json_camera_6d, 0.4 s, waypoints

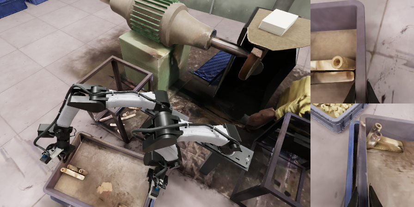R -19 421 785, -38 91 17, -92 -39 2, 14. L -481 297 854, -20 92 33, -93 -29 23, 14. Camera 1031, 0 -60 -80
{"right": {"position": [-0.019, 0.421, 0.785], "rotation": [-0.085, 0.145, -0.986, -0.921, -0.390, 0.022], "gripper": 0.014}, "left": {"position": [-0.481, 0.297, 0.854], "rotation": [-0.306, 0.260, -0.916, -0.930, -0.286, 0.229], "gripper": 0.014}}

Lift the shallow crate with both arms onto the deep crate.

{"right": {"position": [-0.001, 0.428, 0.756], "rotation": [-0.023, 0.014, -1.000, -0.923, -0.385, 0.016], "gripper": 0.000}, "left": {"position": [-0.476, 0.302, 0.817], "rotation": [-0.227, 0.147, -0.963, -0.944, -0.277, 0.180], "gripper": 0.000}}
